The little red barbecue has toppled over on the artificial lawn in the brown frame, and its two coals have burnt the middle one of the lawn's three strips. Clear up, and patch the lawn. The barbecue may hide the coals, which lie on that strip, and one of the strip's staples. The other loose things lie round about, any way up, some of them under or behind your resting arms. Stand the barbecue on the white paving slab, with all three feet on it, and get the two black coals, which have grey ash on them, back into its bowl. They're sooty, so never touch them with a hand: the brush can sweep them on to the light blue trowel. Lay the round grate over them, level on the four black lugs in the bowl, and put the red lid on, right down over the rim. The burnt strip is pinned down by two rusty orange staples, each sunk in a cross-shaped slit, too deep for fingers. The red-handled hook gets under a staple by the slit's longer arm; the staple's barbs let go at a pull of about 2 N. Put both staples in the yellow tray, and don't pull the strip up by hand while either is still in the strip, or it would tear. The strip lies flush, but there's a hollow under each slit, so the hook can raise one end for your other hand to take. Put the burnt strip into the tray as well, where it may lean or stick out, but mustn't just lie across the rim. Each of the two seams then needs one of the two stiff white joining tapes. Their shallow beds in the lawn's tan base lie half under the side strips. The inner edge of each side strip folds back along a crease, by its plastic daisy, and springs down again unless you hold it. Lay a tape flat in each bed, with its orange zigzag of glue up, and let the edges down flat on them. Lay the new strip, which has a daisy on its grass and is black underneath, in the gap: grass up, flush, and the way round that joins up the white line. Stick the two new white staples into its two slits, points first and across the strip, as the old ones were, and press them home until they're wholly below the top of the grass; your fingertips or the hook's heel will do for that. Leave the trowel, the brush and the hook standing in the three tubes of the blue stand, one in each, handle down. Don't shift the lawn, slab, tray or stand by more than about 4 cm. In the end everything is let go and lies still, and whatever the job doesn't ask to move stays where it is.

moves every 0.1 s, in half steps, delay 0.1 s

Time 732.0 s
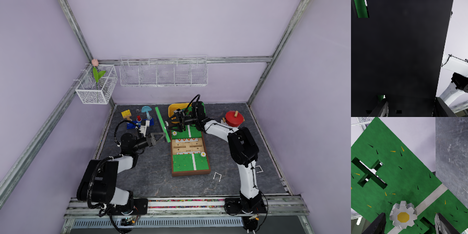C550 R487669372402510484513597480055 L484667355591496541519417448053

R486484505
R488484503
R489488502
R490492500
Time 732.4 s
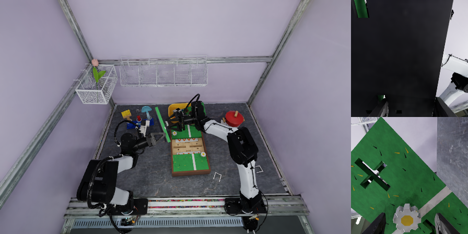C550 R486668372402510484513597481055 L484667355591496541519417448053

R490492500
R490492500
R490492500
R490492500
R491492501
R494494502
R498496504
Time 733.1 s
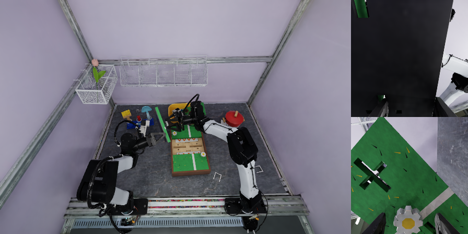C550 R485667372402510485513598482055 L484667355591496541519417448053

hold
hold
R499498503500502500460
R499498503500502500460
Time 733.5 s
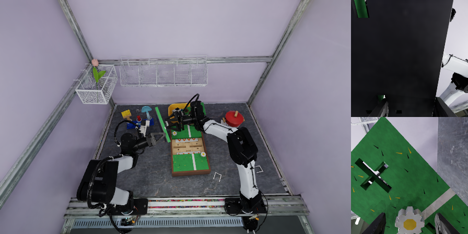C550 R485667372402510485513598482046 L484667355591496541519417448053

R501498502500502500464
R501500502500502500471
R500498500500502500471
R500498500500502500471
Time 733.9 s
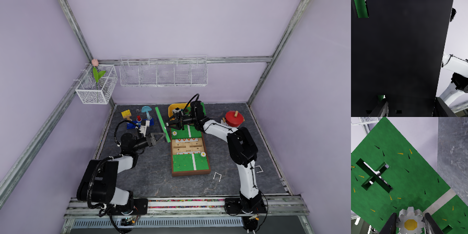C550 R485667372402510485512598482030 L484668355591496541519417448053

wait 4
L500498500500500500514
L501496497
hold
L502504499496500501491
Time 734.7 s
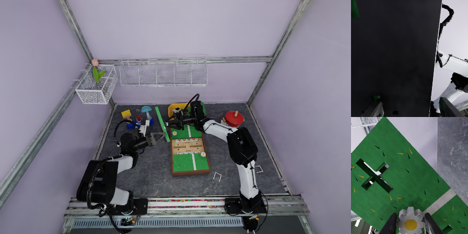C550 R485667373401510486513597481030 L484666354591495541519418447065

L500508500494500499491
L502506499496500501494
L501504497
L501504497
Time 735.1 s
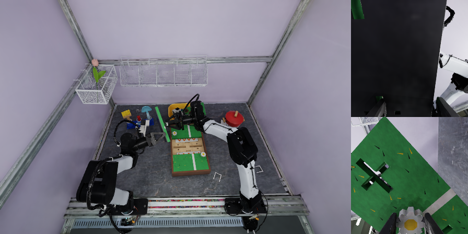C550 R485667372402510486512597481030 L484667355591496541520417448057

L498504497
L494502495
L490502492
L488502489
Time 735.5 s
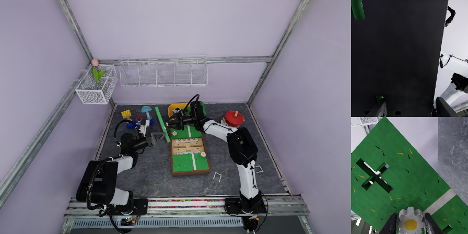C550 R485667372402510486512597481030 L484667354591496541520417448057

L481502486
L477504487
R503502505 L475506485
R503502505 L477508484
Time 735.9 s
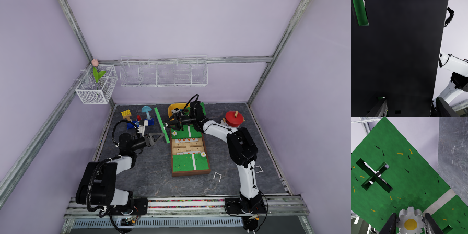C550 R484667371402510485512598483030 L482666354591496540520417447057

R504500507 L480510482
R504498507 L484514484492502498500
R503492505 L487524485486502497500
R502492503 L488530486482502498500
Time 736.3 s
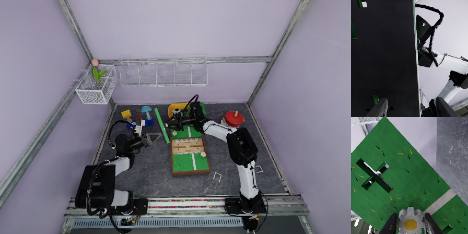C550 R484668371402511486513597482030 L479664353591494540520421442057

R502492503 L490530490482502498500
R502490503 L494530492482500498500
R502490503 L497528492482500498500
R502490503 L496530493482500498500
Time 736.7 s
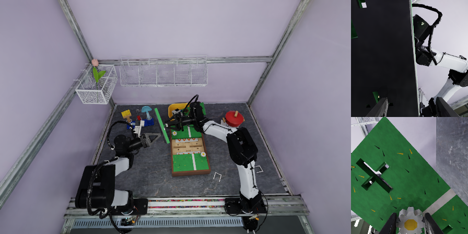C550 R484668372402511486514597482030 L478664352592493540520421442057

R502490503 L497528495482500498500
R502490503 L497530495482500498500
R502488503 L497530495482500498500
R502488503 L497530495482500498500
R502490503 L497530495480500499500
R502490503 L497530495479500497500
R501490502 L497530495479500497500
R501488502 L496532498479498497500
R501490502 L496532498479498497500
R506500505508504497490 L484540491478500500500
R511512509516510492490 L475550485477500501500
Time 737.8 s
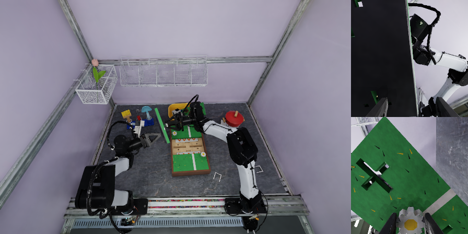C550 R484668372402511486514597482030 L478663352592493539519422441057

R522526507524516482490 L465570485476494511500
R534528504531518474490 L464588483475488520500
R541518496536518471490 L471580479484486526500
R543508492537516470490 L479574473487488528500
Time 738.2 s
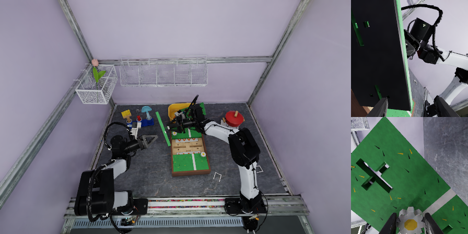C550 R487675372403522494523597489030 L473667351590499544527424442057

R545506489536512468490 L484572472490490531500
R544506487534508468490 L484570472490490536500
R545508484532504466490 L480566475493492539500
R544508482531502464490 L480558475495494542500
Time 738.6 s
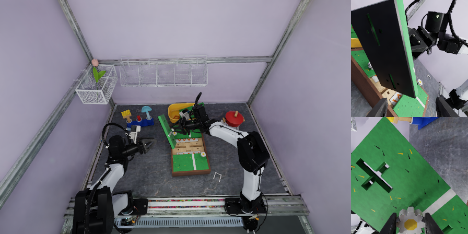C550 R494677370408538505538592503030 L471670347587509548542434437057

R543506481530500465490 L479554473496498544506
R543504481529498464490 L480554467495500547506
R541504482529496464490 L481552465496504548506
R540502480526492463490 L481548462496508548500
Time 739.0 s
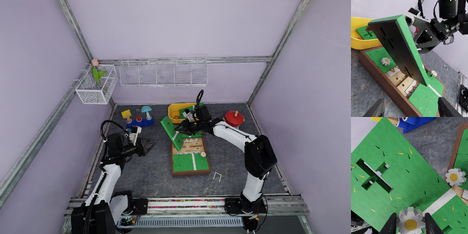C550 R501679368416553512554583516030 L469670345583523551556453432062

R534500479526490463490 L480544460495514549500
R531492479526488463490 L480542460494518548500
R528482484527486465490 L479542459491524547500
R527472489528484466490 L482546456487526545500
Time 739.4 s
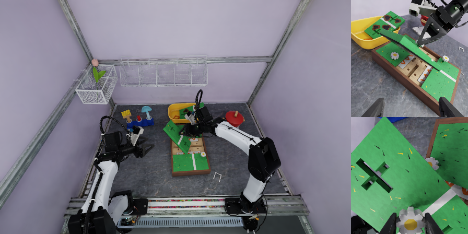C550 R507683364428567515569568527030 L466670343578538550561477424064

R526470492529482468490 L483546454485530542500
R527472489526482468490 L484542451485534539500
R525476488524480467490 L485538452485538535500
R525476488521480467490 L486534451484540533500
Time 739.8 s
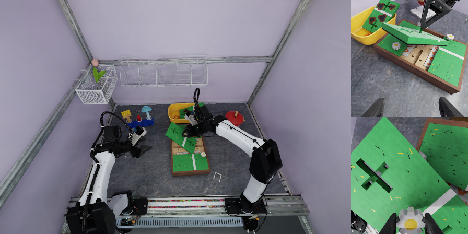C550 R512683362439578517576551540030 L463670342573553542552496415064

R525474488521478467490 L487530453482538527500
R527476489518478466490 L489526455481538522500
R525480488518476466490 L491526458478534517500
R524484489515476465490 L490524461477532513500
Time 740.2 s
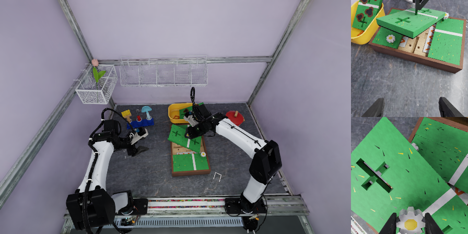C550 R516681361452586519578532553030 L460670342570564532535508407064

R524488489514476467490 L494522463475526510500
R522490490511476466490 L494520463475522505500
R517494493510478469490 L498520465472516502500
R513496494507478471490 L499520467473510499500
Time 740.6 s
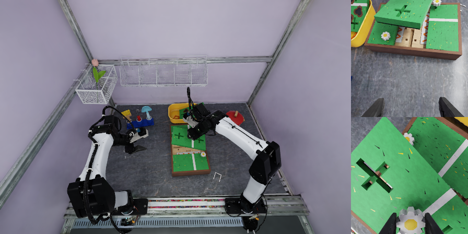C550 R520679359464591521575515565030 L458671342568569524521513403064

R505502497504482473490 L500518468472506497500
R500506500503484476490 L502516467471502496500
R496508501500488483490 L503516469471500493500
R494510502498490487490 L505518468471498493500
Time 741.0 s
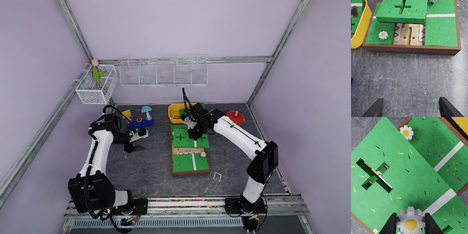C550 R522678358473594522569503572030 L458671343567571521516514402064

R491518504496494491490 L505518468470498491500
R486524505494498492490 L505518468468496492500
R485532503492500491490 L505516468468496492500
R485532503491500494490 L505516468470496491500
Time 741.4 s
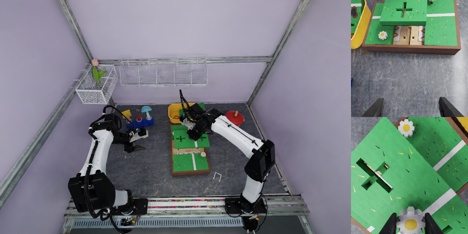C550 R522681358477595520566500575030 L458671343567571521516514402064

R486524505492500496490 L505516468470496491500
R489520505493502497490 L505516468470496491500
R489518505493502497490 L506516467470496491500
R489520505493502497490 L505516468470496491500
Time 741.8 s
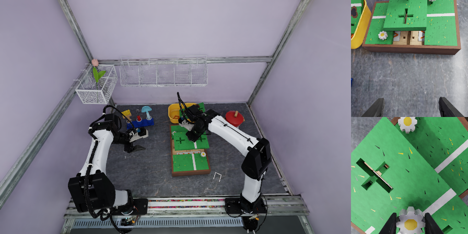C550 R521684358480596517565500576030 L458671343567571521516514402064

R489518505493502497490 L505516468470496491500
R489518505493502497490 L505516468470496491500
R489516505493502497490 L505516468470496491500
R489512502494502499490 L505516468470496491500
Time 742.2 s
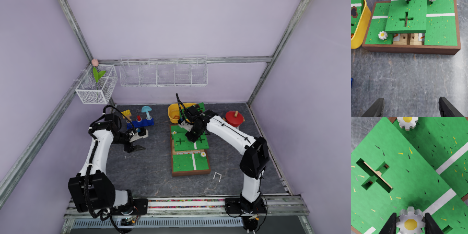C550 R521687359481597516565501576030 L458671343567571521516514402064

R489508502 L506514469473496492500
R491506501 L507508471478498493500
R491504501 L508504476482498495500
R491504501 L505504479485498496500
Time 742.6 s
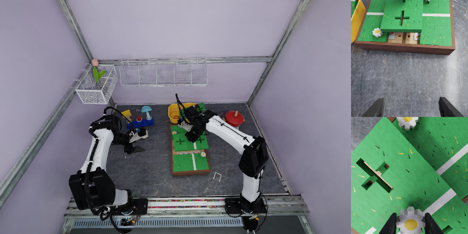C550 R521688359481597515565501576030 L458672341568571516516507402064

R491506501 L505504482488498496500
R491504501 L506504484488498496500
R491504501 L506504484488498496500
R491504501 L506504484488498496500
R491504501 L506504484488498496500
R491504501 L506502484488498496500
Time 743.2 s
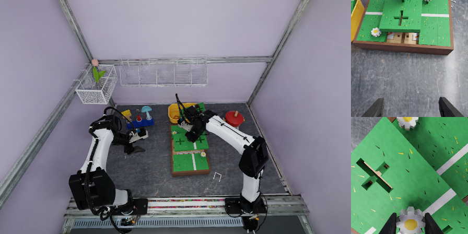C550 R521688359481597515565501576030 L458672340568572516517506402064

R491504501 L504502485489498495500
R494504499 L505502489492498496500
R495504496 L504502492493500497500
R497500495 L504502492
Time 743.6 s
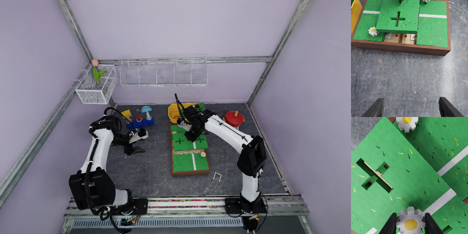C550 R520688360482597515565501576030 L458673339568572514517503402064

R495500496 L503502493
R496500498 L504502495
R496500498 L504502495
R496500498 L504500495
R496500498 L504500495
R496502498 L504500495
R496502498 L504500495
R496500498 L504500495
R496502498 L504500495
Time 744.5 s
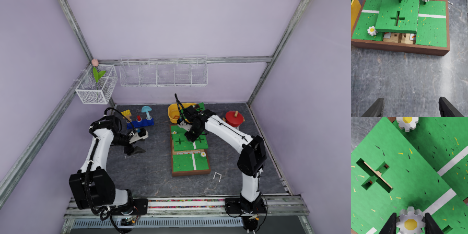C550 R520688360482597514565501576030 L458673339569572513517502402064

R496500498 L502500496
R496500498
R496500498
R496502498
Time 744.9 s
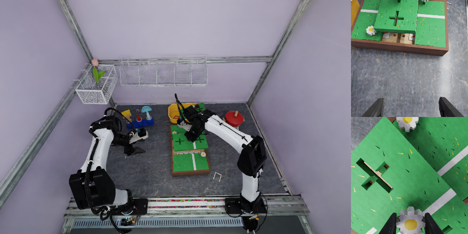C550 R520688359482597514565501576030 L458673339569572513517501402064

R496502498
R496508498497502499490
R496516498496502498490
R496524498493502497490
R496528498492502496490
R496524498492502496490
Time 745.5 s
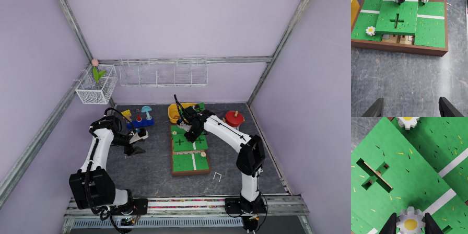C550 R520690359483598513565501576030 L458673339569571513517500402064

R498520497495502496490
R499516498
R499516498496502498490
R497518499
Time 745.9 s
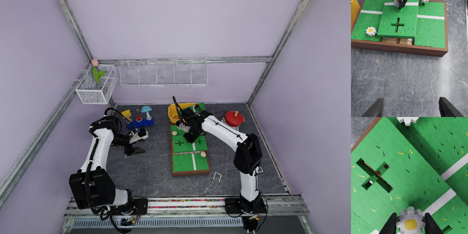C550 R520693359485598510566502575030 L458673339569571513517500402064

R496522501495502496490
R492516503
R488508503
R488504503
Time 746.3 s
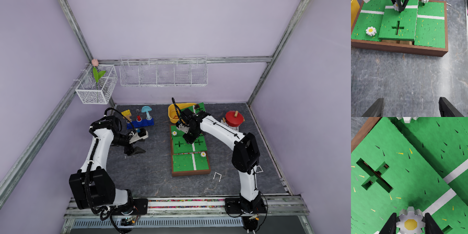C550 R519696360487599509566502575030 L458673339569571513517500402064

R488502503
R489504502
R491506504
R493506504
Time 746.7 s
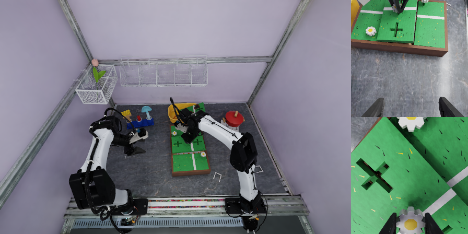C550 R517696360487599508566503575030 L458673338569571512517500402064

R495506503
R495510503501502502490
R497514502504502502490
R497518502506502505490
R497522502509502506490
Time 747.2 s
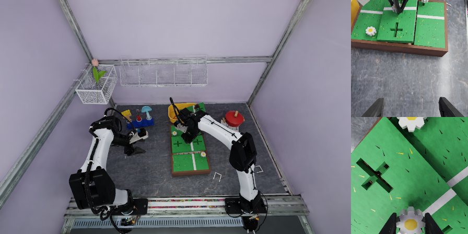C550 R517696360487599508566503575030 L458673338569571512517500402064

R497524502509502506490
R497526502509502506490
R498528501509502506490
R498528501509502506490
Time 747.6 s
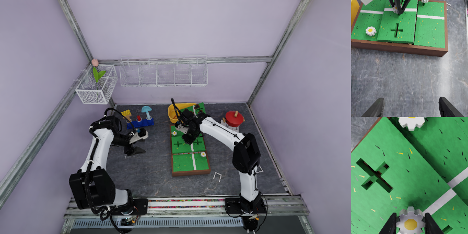C550 R518697360484598512566502575030 L458673338569571512517500402064

R500530500509502506490
R500526500511502505490
R499510503512502507490
R500504500511500505490
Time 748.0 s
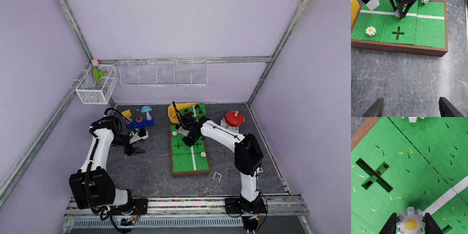C550 R518702359482597514566501575030 L458673338569571512517500402064

R498502501508500504490
R499502503507500503490
R498500501505500504490
R499500503505500504490
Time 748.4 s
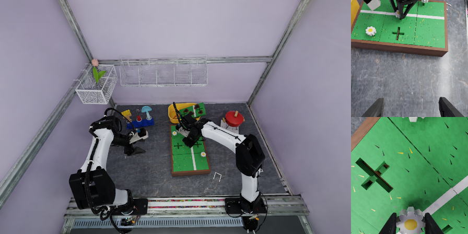C550 R518702359481597516566500575030 L458673338569571512517500402064

R498500501505500504522
R498500501505500504522
R498500501505502504520
hold
R504498495
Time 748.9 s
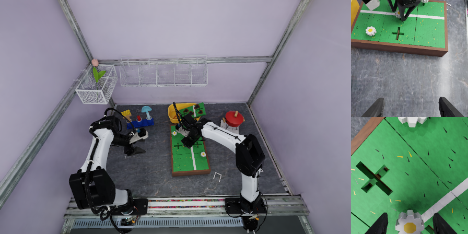C550 R517702360480597517566500575050 L458673338569571512517500402064

R505500494
R509488492
R511476488
R516456484
R519436482
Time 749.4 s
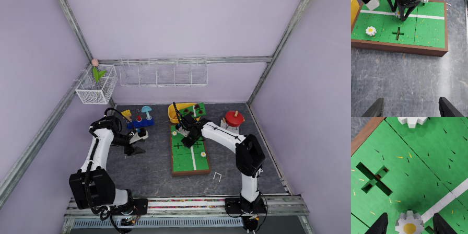C550 R518702360481597517566500575050 L458673338569571512517500402064

R524420479504500502500
R528414476
R548432460504496502496
R565452446502492499500
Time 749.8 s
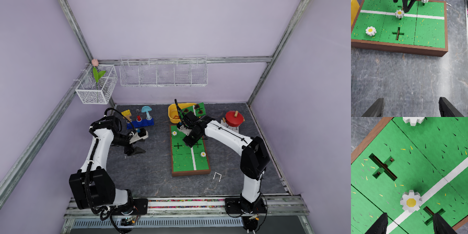C550 R520693357480596518566500576050 L458673338569571512517500402064

R569472438499490498500
R576492434498488497490
R576502434496488498490
R577506431497486499495
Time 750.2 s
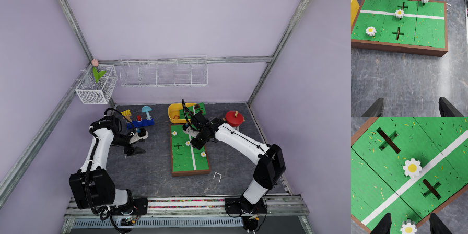C550 R529688349479596518562499578040 L458673338569571512517500402064

R554502451498490501500
R551506451501488502491
R553514447500488500491
R567524435497486499495
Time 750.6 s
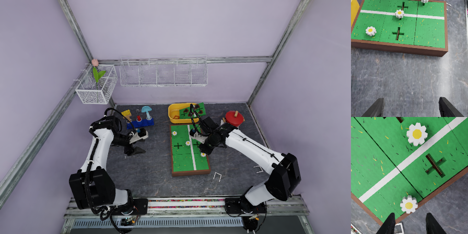C550 R538689341479596516559499581032 L458673338569571512517500402064

R548514453501490502500
R546516454501488502500
R550526449499488503500
R559536441498486501500
